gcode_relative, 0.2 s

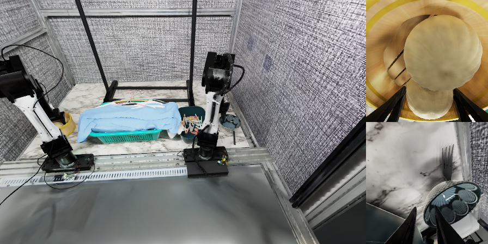R 210 -418 54, -12 -19 -98, -49 -84 22, 34. L 210 447 49, -1 -1 -100, 42 -91 0, 83. Camera -496 -160 669, 75 -6 -66, -8 -100 0

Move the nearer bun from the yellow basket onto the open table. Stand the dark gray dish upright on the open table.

T1 G91 G1 X0.0 Y0.0 Z0.0 A0.0 B0.0 C0.0 S34.3
T2 G91 G1 X0.0 Y0.0 Z0.0 A0.0 B0.0 C0.0 S81.9
